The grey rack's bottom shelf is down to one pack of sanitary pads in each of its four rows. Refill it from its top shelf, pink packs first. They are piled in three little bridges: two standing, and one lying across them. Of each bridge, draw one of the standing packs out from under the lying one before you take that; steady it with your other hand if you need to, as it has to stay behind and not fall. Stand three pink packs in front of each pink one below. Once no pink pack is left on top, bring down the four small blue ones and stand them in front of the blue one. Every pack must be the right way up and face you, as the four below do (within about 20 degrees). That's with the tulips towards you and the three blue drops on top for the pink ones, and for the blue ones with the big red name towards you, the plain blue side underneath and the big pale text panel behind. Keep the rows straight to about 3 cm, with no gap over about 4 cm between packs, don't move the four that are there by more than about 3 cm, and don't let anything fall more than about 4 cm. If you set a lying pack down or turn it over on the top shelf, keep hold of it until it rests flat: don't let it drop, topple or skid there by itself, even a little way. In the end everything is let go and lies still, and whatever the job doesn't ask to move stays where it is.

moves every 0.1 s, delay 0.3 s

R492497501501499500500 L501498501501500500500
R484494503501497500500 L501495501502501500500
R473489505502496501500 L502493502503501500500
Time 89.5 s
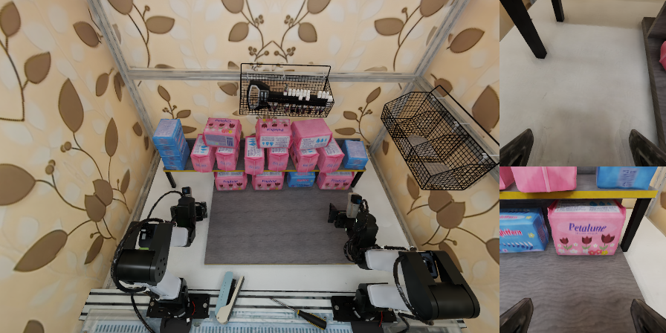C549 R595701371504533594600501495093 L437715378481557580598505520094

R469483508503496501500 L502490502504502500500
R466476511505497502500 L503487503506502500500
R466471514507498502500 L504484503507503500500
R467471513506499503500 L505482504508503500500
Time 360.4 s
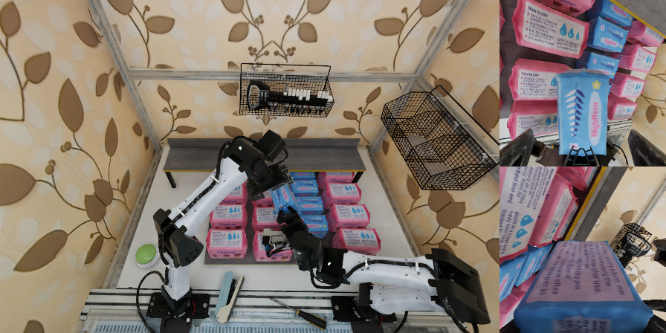C549 R533670349483516597452412507071 L524656358541589518586455524092

L507512506
L508509507
L508510506
L507510506
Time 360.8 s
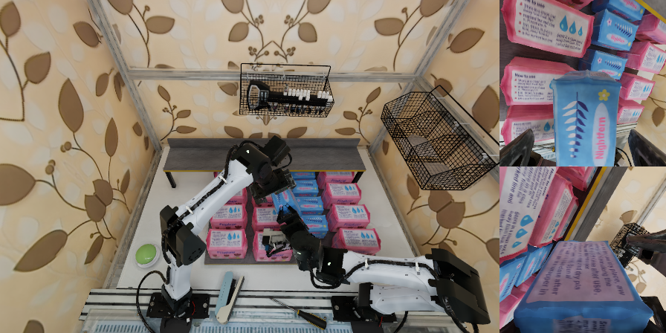C549 R533670349483516597452412507071 L526663358540590516587457524092

L506509506
L505508506
L505508505
L505509505
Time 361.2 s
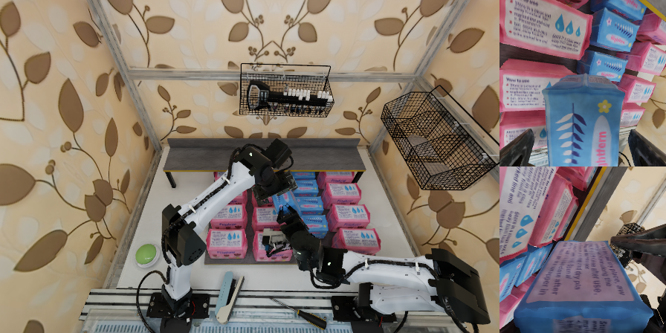C549 R533670349483516597452412507071 L528666359541590516587457524092

L504508504
L502505504
L501503504
L501501503
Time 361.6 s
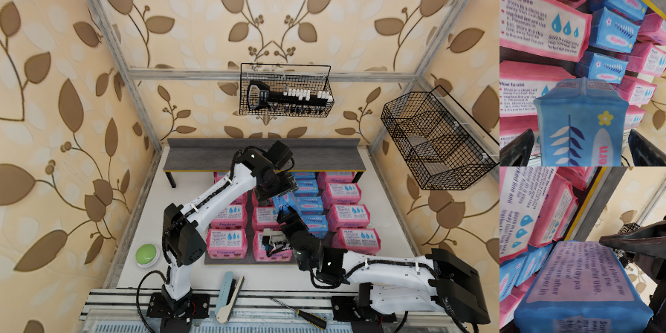C549 R533670349483516597452412507071 L530668360541590516587456524092

L500501503
L500502503
L499501503
L499501502
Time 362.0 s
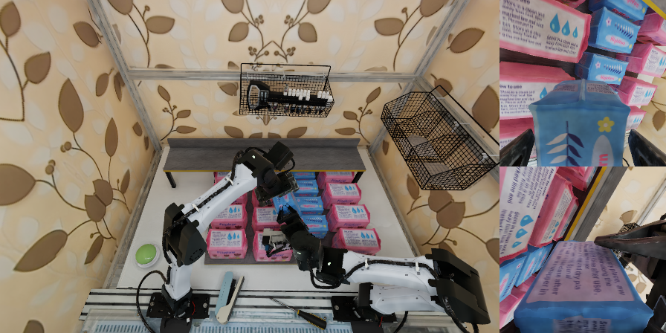C549 R533670349483516597452412507071 L530669360541590516587456524092

hold
hold
L500499500501499500460
L500499500500500500460
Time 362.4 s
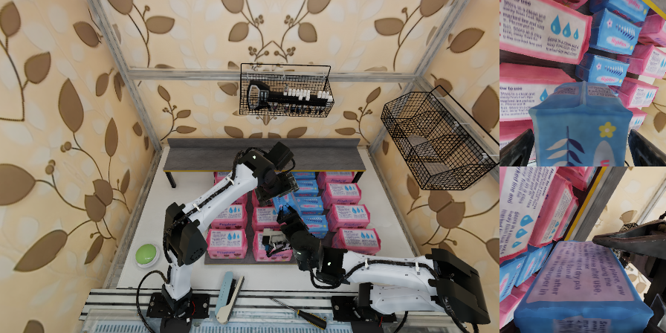C549 R533670349483516597452412507071 L530670360540590517587456524092

L500499499500500500460
L499499499500500500460
L499499499500500500460
L499499499500500500460
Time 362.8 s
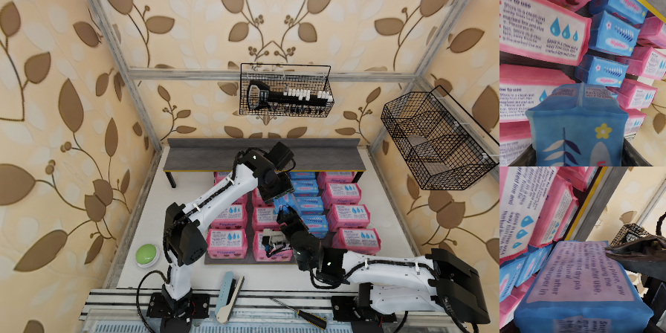C549 R533670349483517597452413507071 L530670361540590518587456524058

L499499499500500500460
hold
R501499500500500500523
R500500500500500500523
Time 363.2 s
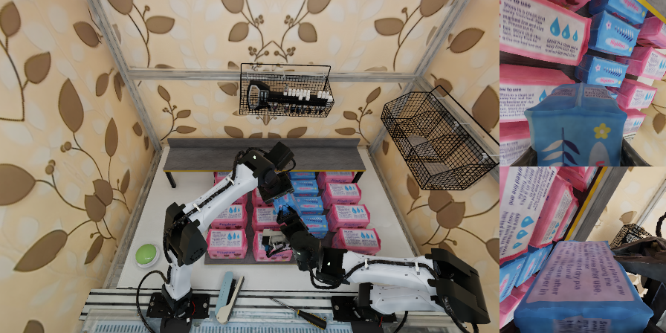C549 R533670349483517597452412507071 L530670361540590518587456524058

R500500500500500500520
hold
R502501491 L500498499
R503500483 L500498500
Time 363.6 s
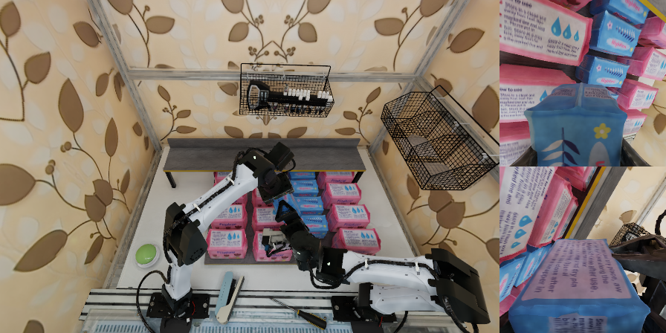C549 R533670349483516597453412506092 L530670361540590518587457524058

R506499471 L504498496501504500490
R509499463 L508498494503508500490
R514500458496502499500 L512497493506511500490
R518501457494503500500 L514497496509514500490
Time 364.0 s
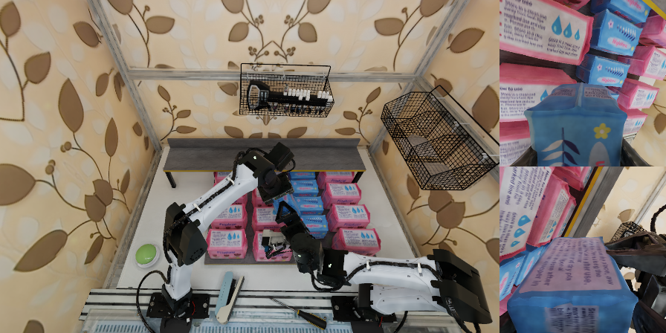C549 R533669347483516597453412506092 L530670360540590517587457524058

R524501461491504500500 L516497498510515500490
R532505464488505497500 L518498497510516500490
R545515469485507492500 L519499494509517500490
R553520470483508489500 L521499493509518500490
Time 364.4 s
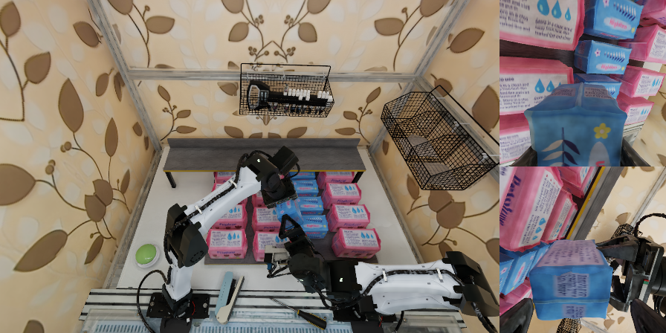C549 R533666333480519596456410508092 L533670355541590513589458514057

R560522473481509487500 L522500494509518500490
R566522475478509487500 L522500494509518500490
R570523481475510486500 L523499495509518500490
R571524486473511486500 L523497495509518499490
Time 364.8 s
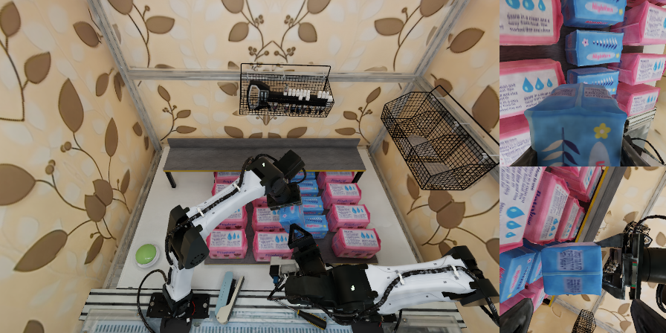C549 R538665323480530593462410521092 L537670351542590513591458498057

R567523491473511485500 L523497494509519499490
R561523493473511485500 L522498493508519499490
R556522497473511483500 L522498493508519500490
R551521499473509482500 L522499492507519500490
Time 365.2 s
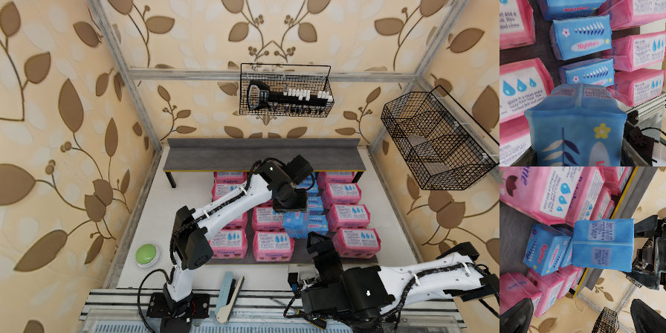C549 R552668317487551585463418543092 L542671347542590511590460480057

R548519499472507482500 L521500490507519500490
R546518498472504482500 L519501489507519501490
R546518498471502484500 L519501489507519501490
R545518498470500486500 L520500489507519500490
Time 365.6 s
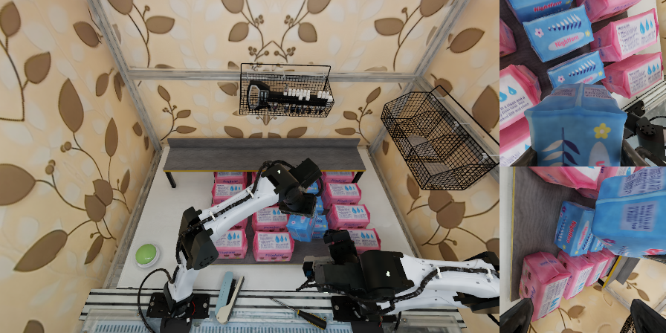C549 R568672319503572569472434570092 L548671343544590509584463460057

R543518497472498491500 L519501489506518501490
R539517497474495495500 L518502489506518501490
R536515496477493500500 L518503489506519501490
R533514497480493503500 L516504488506519501490
